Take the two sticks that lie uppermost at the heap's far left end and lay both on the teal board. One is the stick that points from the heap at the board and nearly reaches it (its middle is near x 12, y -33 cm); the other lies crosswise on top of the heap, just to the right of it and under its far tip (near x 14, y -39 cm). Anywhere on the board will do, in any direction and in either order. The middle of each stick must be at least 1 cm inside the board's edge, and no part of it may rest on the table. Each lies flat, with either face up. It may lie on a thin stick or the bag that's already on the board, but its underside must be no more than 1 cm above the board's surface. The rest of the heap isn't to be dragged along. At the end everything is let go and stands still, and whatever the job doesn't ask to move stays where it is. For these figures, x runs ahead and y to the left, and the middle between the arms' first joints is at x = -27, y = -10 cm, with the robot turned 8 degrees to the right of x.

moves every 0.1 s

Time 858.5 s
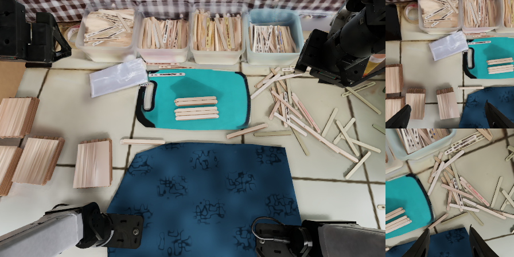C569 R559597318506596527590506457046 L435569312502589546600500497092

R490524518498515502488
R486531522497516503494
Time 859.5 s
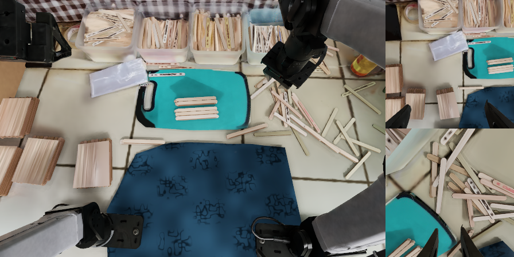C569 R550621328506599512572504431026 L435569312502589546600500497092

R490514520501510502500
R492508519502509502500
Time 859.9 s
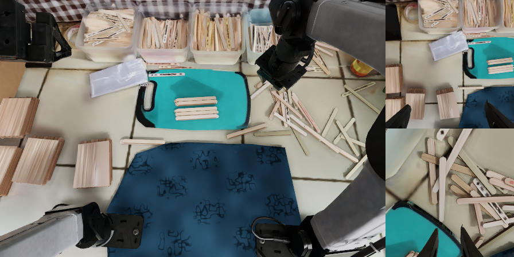C569 R548626330506599509566503425026 L435569312502589546600500497092

R493503515504502501500
R493503514504502501500
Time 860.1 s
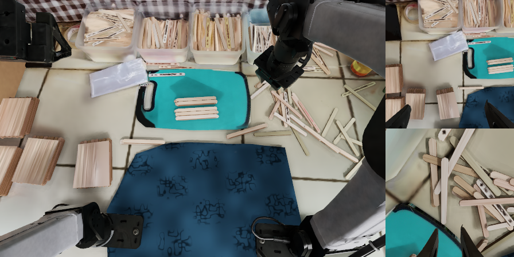C569 R548627332506599510566504425026 L435569312502589546600500497092

R494503512503502501500
R495504511
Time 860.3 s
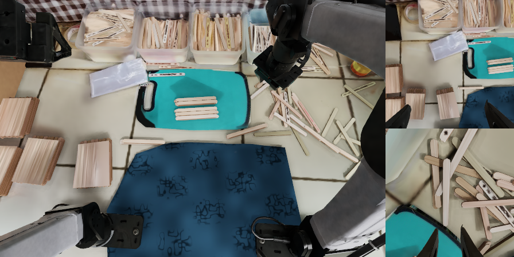C569 R547628332506599510565504424026 L435569312502589546600500497092

R495505510
R495502510
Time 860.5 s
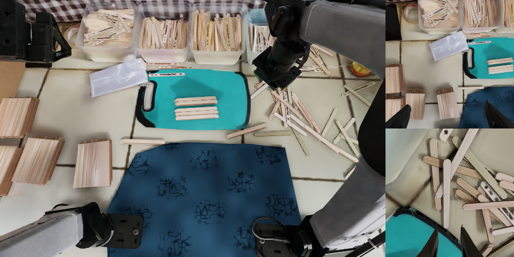C569 R547629333506599510565504424026 L435569312502589546600500497092

R495500508
R495499508
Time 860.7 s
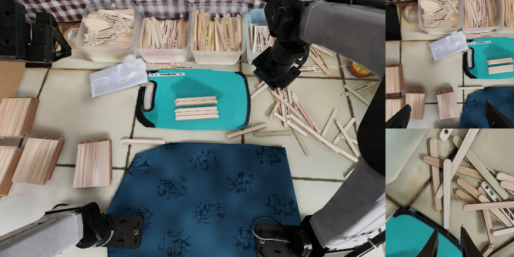C569 R547630333506599510564504424026 L435569312502589546600500497092

R495499508
R496499508
R496499507
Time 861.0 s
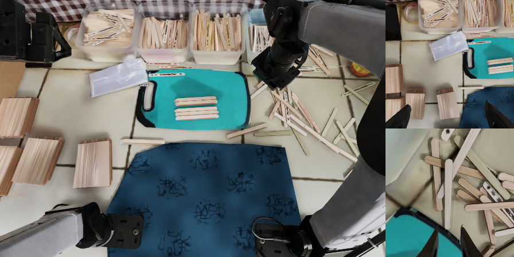C569 R547630333506599511565504424026 L435569312502589546600500497092

R497498506
R497496506
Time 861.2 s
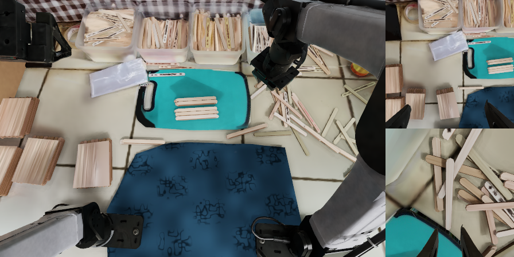C569 R547630333506599511565504424026 L435569312502589546600500497092

R498496506
R499497504
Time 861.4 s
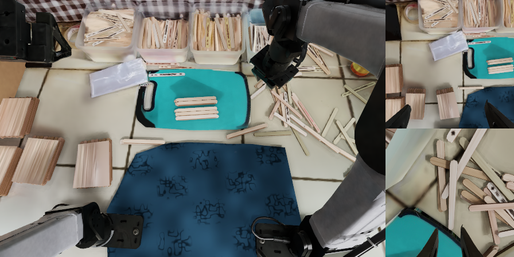C569 R546629334506599512564505424026 L435569312502589546600500497092

hold
hold
